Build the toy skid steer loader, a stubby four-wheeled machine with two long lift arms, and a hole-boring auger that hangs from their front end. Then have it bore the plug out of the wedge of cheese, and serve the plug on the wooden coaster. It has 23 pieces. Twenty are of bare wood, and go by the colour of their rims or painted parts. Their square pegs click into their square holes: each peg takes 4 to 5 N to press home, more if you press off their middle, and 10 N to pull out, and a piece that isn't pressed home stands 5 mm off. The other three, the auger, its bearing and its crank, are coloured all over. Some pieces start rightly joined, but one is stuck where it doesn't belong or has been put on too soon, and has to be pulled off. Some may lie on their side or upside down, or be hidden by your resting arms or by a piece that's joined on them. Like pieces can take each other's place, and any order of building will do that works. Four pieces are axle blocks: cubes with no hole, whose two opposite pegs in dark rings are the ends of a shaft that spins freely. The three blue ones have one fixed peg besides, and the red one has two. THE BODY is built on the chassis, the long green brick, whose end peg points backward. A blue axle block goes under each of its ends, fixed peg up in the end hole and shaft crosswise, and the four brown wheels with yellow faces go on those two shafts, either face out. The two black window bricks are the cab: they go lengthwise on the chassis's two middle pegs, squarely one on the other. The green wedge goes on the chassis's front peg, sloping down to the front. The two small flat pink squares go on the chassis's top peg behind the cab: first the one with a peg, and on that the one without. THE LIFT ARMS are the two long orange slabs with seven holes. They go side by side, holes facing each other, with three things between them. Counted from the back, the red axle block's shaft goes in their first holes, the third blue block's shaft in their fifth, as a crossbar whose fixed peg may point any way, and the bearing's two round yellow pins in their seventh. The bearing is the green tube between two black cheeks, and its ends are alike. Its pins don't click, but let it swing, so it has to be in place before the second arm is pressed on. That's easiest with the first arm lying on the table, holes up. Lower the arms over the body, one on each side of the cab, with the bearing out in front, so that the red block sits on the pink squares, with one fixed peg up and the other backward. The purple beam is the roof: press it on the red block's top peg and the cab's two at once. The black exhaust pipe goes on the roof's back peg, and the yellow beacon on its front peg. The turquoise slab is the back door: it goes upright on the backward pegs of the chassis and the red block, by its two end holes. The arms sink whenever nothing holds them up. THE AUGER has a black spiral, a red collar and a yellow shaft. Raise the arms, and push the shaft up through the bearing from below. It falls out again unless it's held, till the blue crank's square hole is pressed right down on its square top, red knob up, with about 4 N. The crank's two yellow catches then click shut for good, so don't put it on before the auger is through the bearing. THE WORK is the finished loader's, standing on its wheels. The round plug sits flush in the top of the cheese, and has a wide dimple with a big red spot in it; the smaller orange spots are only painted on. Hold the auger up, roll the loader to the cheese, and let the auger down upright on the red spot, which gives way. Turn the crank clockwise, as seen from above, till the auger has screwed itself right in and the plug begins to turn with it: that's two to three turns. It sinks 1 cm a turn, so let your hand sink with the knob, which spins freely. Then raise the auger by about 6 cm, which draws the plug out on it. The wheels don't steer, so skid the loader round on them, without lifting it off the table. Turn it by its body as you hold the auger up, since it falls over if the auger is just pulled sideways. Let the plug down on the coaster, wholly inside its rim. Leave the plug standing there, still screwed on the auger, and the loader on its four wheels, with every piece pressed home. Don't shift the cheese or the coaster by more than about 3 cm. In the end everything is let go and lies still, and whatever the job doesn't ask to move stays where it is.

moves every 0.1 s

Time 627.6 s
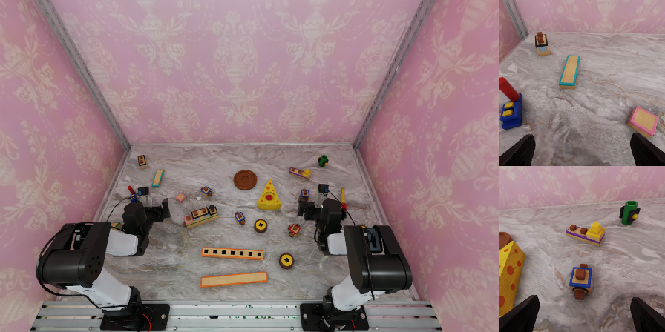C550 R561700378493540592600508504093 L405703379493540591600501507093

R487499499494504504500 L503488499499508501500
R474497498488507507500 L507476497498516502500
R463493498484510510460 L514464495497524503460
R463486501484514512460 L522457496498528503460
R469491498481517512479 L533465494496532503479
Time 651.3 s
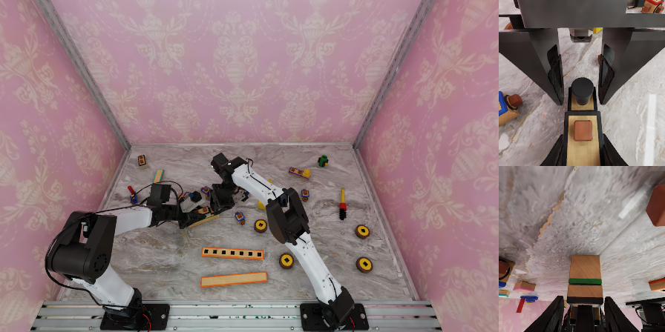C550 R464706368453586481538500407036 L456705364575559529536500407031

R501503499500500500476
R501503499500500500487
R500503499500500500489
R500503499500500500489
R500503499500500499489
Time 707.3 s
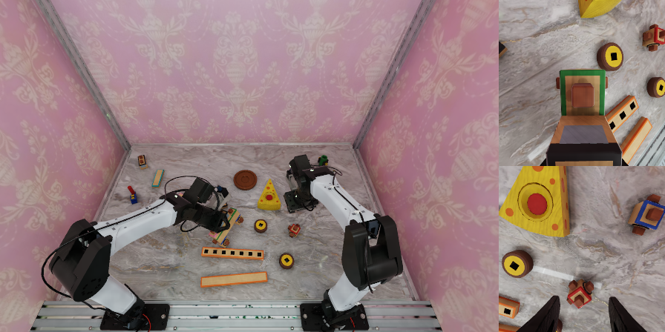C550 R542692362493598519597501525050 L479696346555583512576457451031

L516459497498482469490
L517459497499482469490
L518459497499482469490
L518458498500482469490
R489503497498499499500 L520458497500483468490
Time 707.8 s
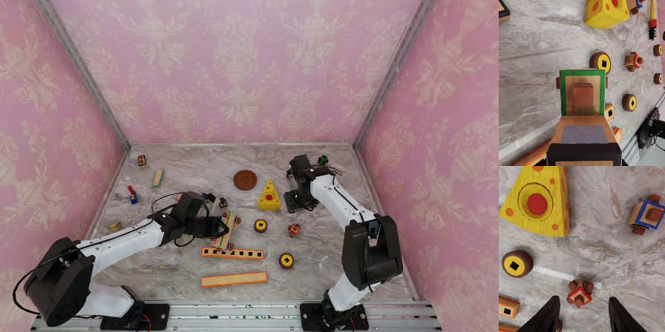C550 R542692362493598519597501525050 L479696341568570522574437477031

R477507494497497498500 L520458497501483468490
R468510492495497497527 L519458498501482468490
R464511492494496497527 L518457500502481469490
R466510494494498497514 L517458503503480469490
R469509494495499497500 L516458504503480468490
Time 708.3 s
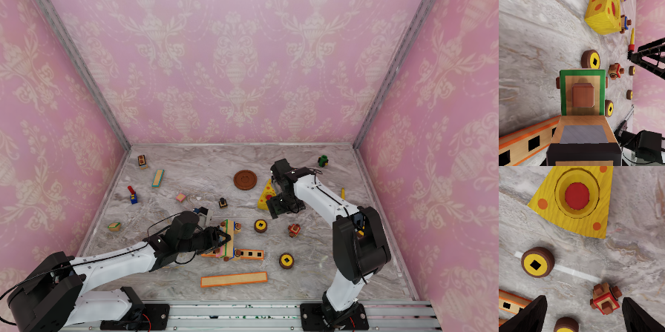C550 R529696359494599512595502532077 L481697334575557532560420500031

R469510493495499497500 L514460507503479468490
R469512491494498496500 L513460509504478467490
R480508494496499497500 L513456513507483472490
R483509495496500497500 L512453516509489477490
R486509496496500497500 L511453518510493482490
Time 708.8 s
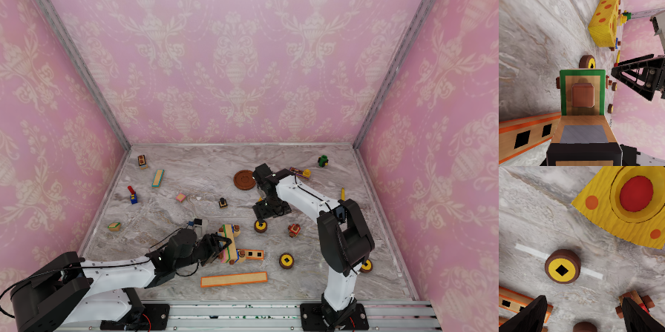C550 R518700356496600507593501536077 L482698332577546545544411514031

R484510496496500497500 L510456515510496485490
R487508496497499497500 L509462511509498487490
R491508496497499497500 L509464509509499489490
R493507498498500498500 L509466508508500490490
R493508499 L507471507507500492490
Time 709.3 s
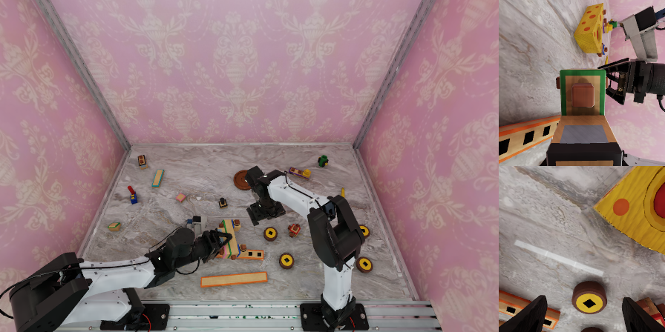C550 R514704355498600503592501538077 L483693334578539549538408512031

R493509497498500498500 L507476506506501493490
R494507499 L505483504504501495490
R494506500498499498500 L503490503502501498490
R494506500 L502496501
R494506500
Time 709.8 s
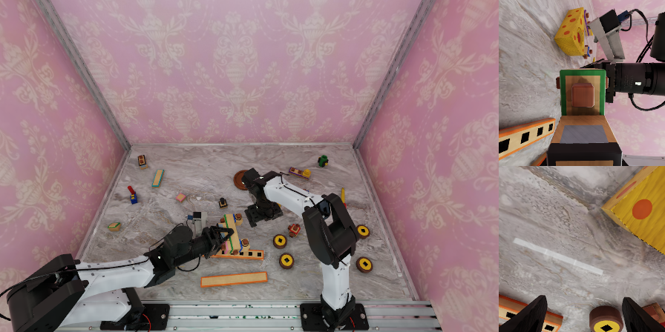C550 R512706355499600501592501539077 L485687336581531550532406507031

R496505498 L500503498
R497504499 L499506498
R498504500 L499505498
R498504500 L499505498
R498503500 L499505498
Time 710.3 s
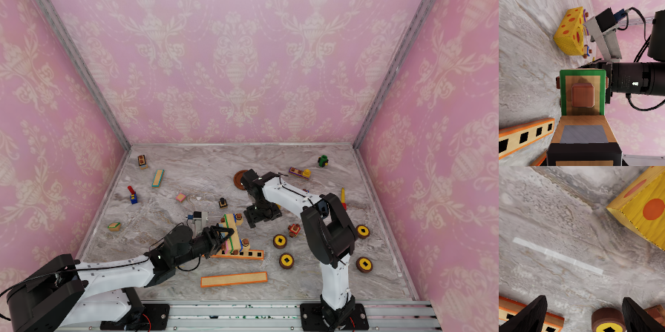C550 R511707354499600501592500539077 L485687336581532550532406507031

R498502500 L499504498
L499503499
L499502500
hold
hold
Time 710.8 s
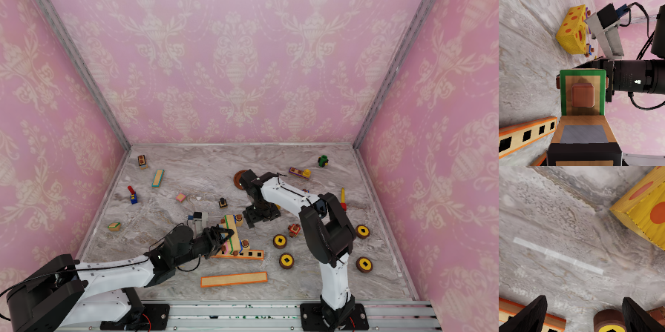C550 R510707355499600501592500539077 L485688335581533549533406508031

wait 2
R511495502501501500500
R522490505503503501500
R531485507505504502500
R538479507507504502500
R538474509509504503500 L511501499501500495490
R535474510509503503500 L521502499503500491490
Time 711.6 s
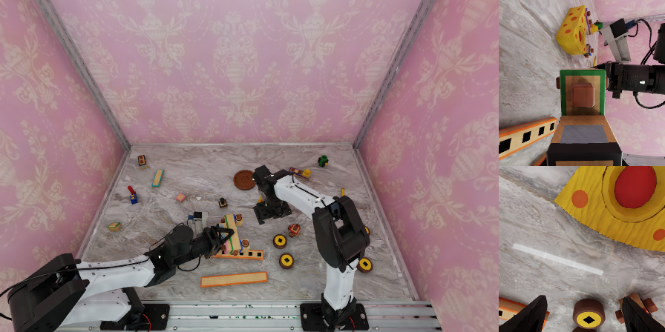C550 R520704356499600504594499533077 L485688336581532549533406508031

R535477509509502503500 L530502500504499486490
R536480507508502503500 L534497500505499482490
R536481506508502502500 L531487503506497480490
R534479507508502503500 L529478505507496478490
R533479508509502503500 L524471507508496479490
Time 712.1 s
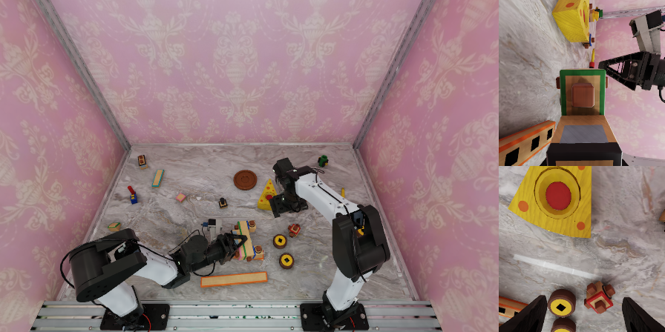C550 R534696360497599513597500526077 L497696334585524547524403506031

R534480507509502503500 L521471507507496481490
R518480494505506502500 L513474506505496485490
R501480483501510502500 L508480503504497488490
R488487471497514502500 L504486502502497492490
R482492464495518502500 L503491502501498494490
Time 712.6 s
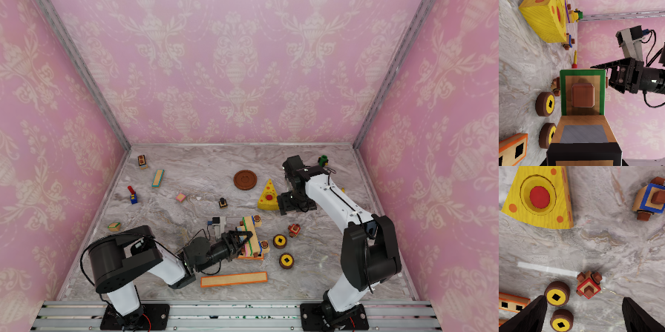C550 R538691357497599515599500516077 L501690335586512550512401502031

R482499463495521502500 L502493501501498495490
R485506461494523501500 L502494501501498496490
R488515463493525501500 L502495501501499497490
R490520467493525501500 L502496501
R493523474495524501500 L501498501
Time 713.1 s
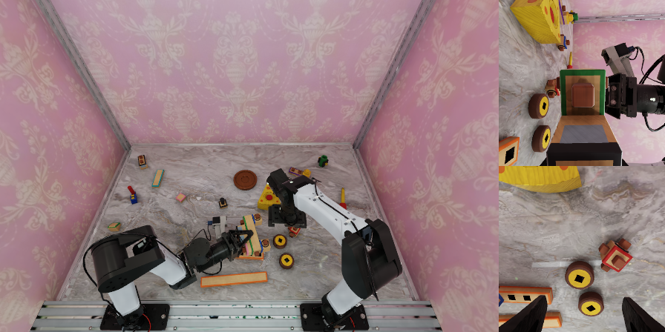C550 R530695344500600506600500492077 L502688335586508551508400501031

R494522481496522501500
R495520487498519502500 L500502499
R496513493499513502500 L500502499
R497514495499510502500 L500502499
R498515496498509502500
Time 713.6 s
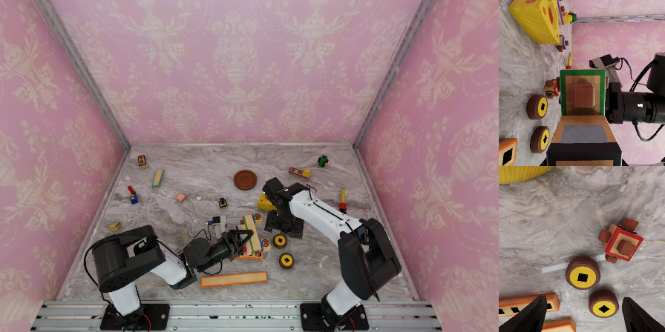C550 R529700341501600504596500474077 L502688335586507551508400501031

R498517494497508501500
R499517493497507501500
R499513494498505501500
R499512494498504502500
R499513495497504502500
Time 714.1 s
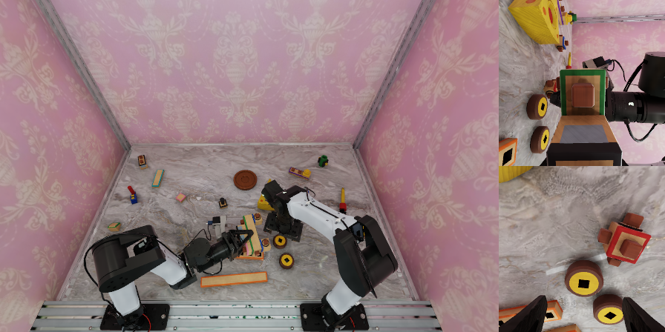C550 R528704340501600502594499467077 L502688335586507551508400501031

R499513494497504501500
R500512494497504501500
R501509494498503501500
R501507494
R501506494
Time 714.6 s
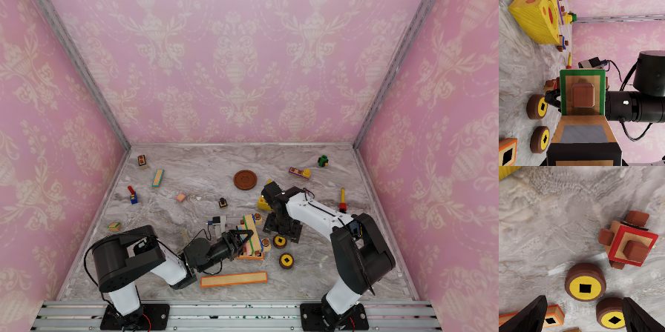C550 R528706340501600501593499463077 L502688335586507551508400501031

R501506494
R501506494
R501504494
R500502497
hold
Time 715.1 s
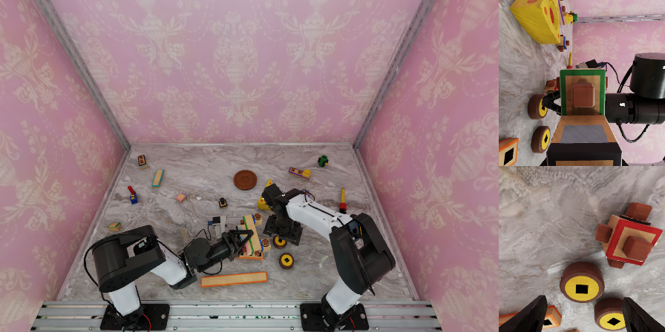C550 R528708338501600499593499463077 L502689335586508551509400501031

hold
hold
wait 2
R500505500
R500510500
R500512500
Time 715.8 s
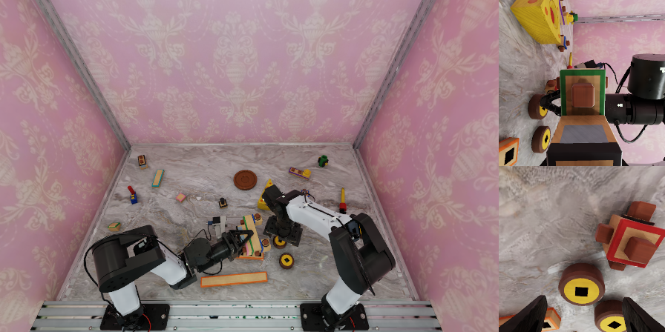C550 R528709338500600499593499463077 L502689335586508551509400501031

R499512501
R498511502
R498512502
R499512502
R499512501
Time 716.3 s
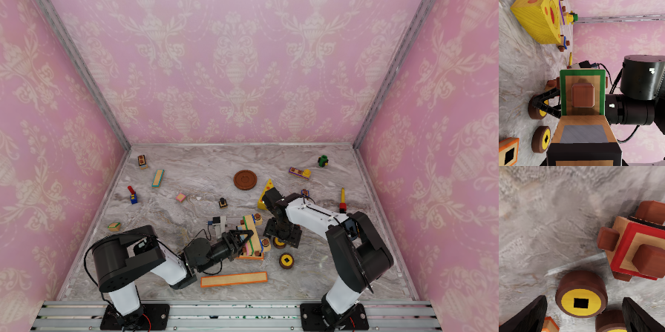C550 R528712338500600500593500463077 L502689335586508551509400501031

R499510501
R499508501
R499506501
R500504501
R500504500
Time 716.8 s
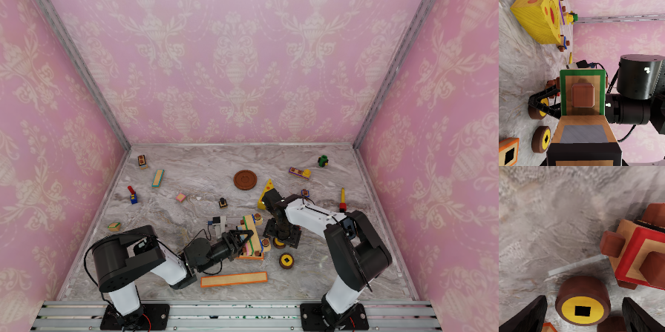C550 R528714339500600501593501463077 L502689335586508551509400501031

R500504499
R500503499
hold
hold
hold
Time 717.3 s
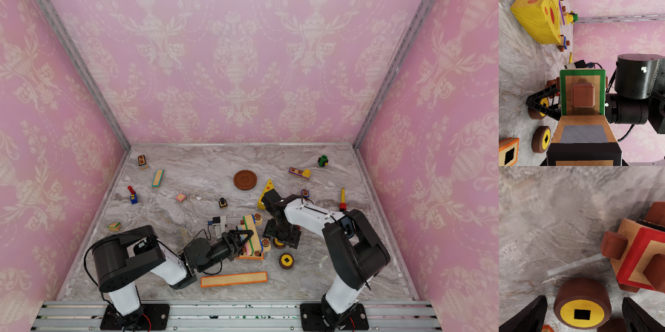C550 R528715338500600500593500463077 L502689335586508551509400501031

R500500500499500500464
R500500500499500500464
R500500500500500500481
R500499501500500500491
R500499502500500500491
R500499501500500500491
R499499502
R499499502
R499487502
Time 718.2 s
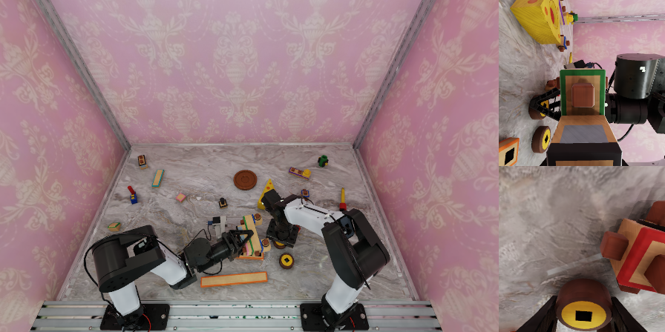C550 R528715338500600499593499463051 L502689335586508551509400501031

R499474502
R497461505506500504490
R497453506511500507490
R497448505516499509490
R497446506517499510490
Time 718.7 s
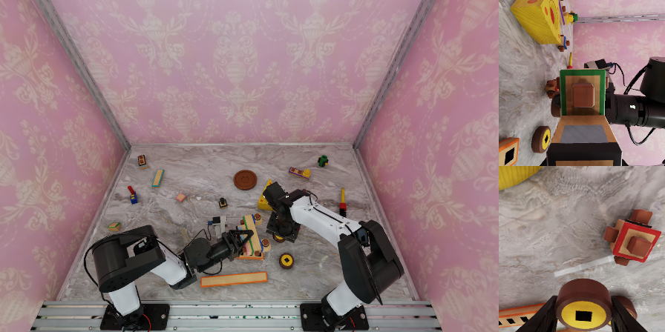C550 R527702340495599509593508463051 L502689335586508551509400501031

R495448502516496509490
R493450498514493508490
R491450493513490508490
R490450490513488507490
R492450487513487507490
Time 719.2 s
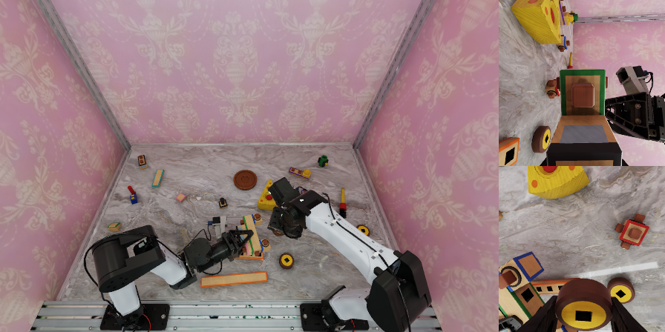C550 R524685338484596523594522473051 L502689335586508551509400501031

R493450485513486507490
R495451483514486507490
R496451482514486507490
R498452480514486507490
R500453479514486507490
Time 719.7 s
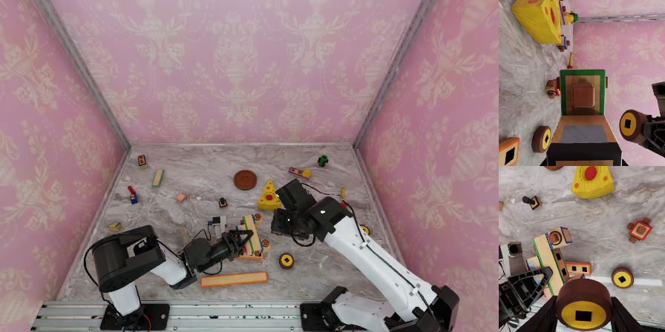C550 R523669332473590533594532491051 L502689335586508551509400501031

R502454477514486507490
R503455475514486507490
R504456473515486507490
R506458472515486507490
R499477480507485500490
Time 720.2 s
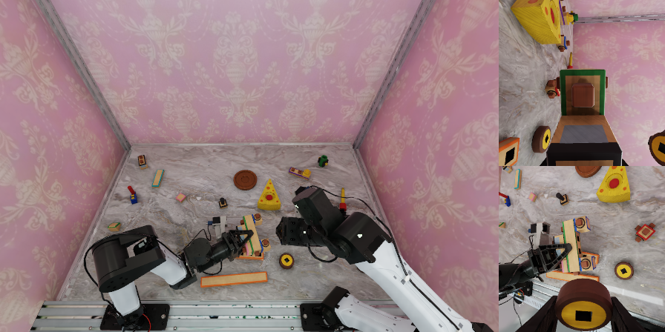C550 R525655321461583541592538511051 L502689335586508551509400501031

R492495489499484493490
R484511496493484488490
R481523499489484484490
R483523497489484485490
R485519495490484487490
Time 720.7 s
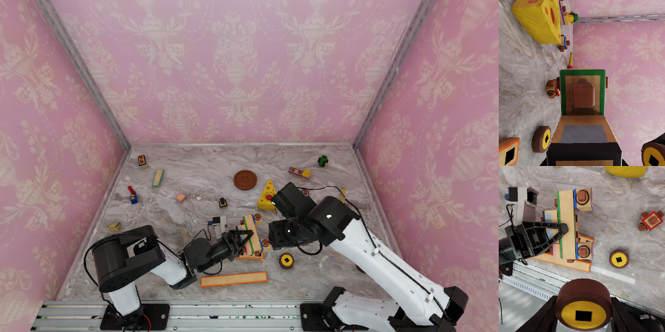C550 R520663320473594520595522523051 L502689335586508551509400501031

R487516497491487489490
R489517500491490491490
R491516501492493492490
R494512501494495495490
R495507501496496497490
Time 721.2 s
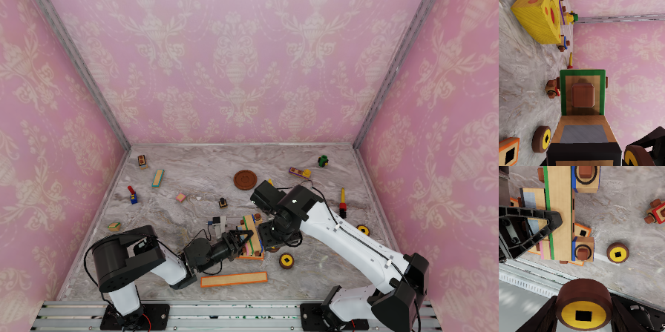C550 R517672320487599504595512529051 L502689335586508551509400501031

R495505501498497498490
R495504501498498498490
R496502501
R496502501499498499490
R497502501499498499490
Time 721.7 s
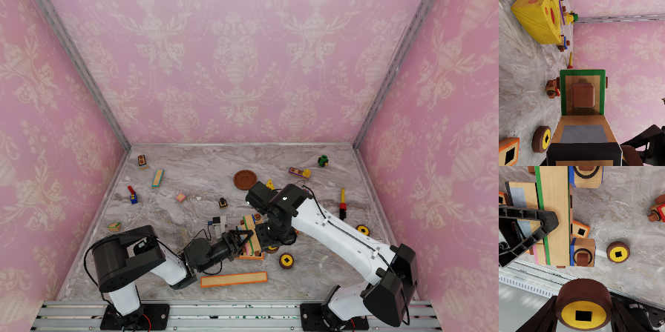C550 R516676320491600500595509529051 L502689335586508551509400501031

R497503502499499499490
R497502501
R497499501500498500490
R498497501
R498497501
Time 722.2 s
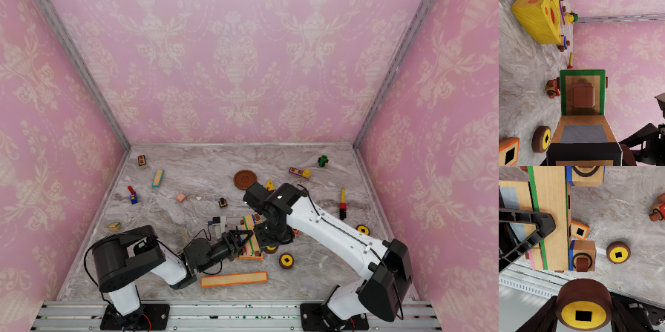C550 R515678321493600497595507529051 L502689335586508551509400501031

R498496500
R498496500
R499496500
R499497500
R500498500
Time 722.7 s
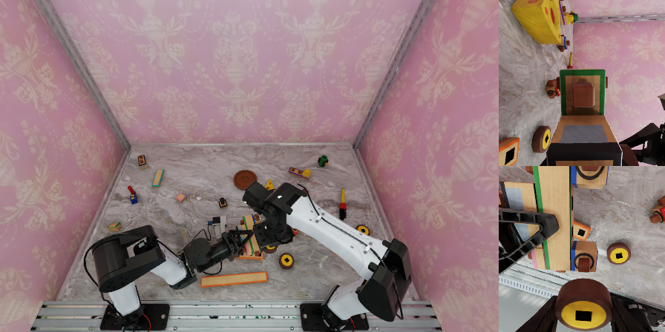C550 R515677321493600498595507531051 L502689335586508551509400501031

hold
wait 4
R498499506500501501490
R496500512500500502490
R495500516
R495503517
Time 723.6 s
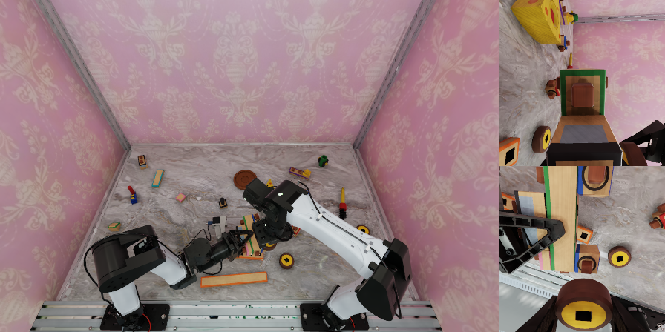C550 R514675323491600499594509532051 L502689335586508551509400501031

R497506514
R497509509
R498511506
R498513505
R498516504
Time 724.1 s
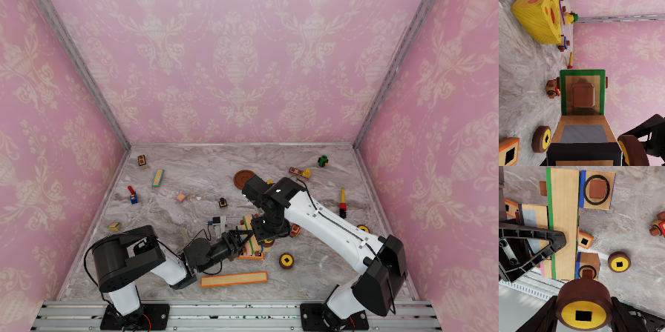C550 R513676325490599500594510533051 L502689335586508551509400501031

R500518502
R500516502
R500513502
R500510502
R501510501
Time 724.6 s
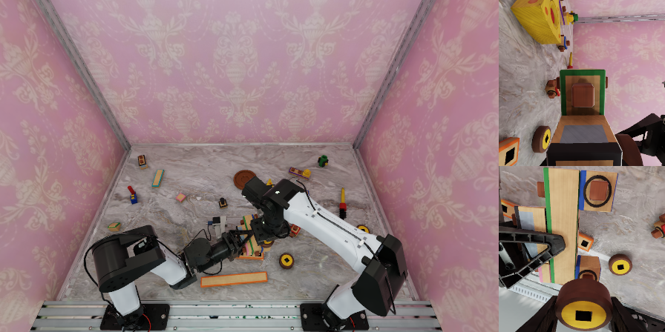C550 R512678325490599500594510533051 L502689335586508551509400501031

R501510501
R501510501
R501507501
R501503501
hold
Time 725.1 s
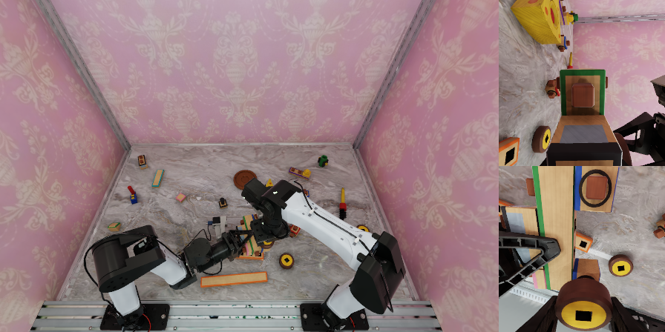C550 R513681326491600498594509532051 L502689335586508551509400501031

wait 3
R501500499
hold
R501502499
R501503499
R500503499
R499502500
R498503500
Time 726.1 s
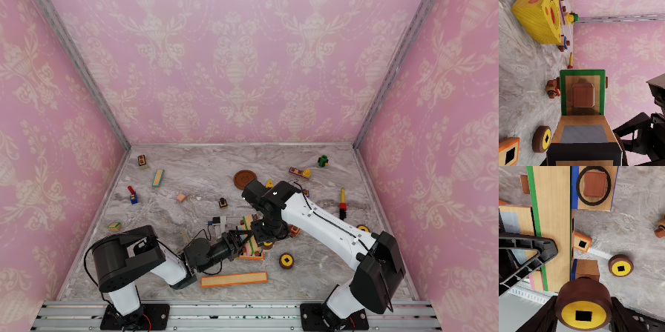C550 R513682325491600497594509532051 L502689335586508551509400501031

R498505499
R499504498
R499502498
R499500498
R500499498
R500499498
R500499498
hold
